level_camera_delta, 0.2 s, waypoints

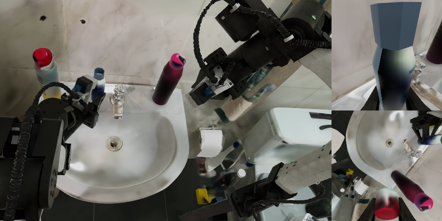R 204 452 316, -32 95 1, -69 -24 68, 31. L -32 640 385, 46 18 87, 89 -3 -46, 35. Camera 701, 23 85 47, 97 -26 0

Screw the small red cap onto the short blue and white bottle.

R500500500500500500469 L506460460500484516465
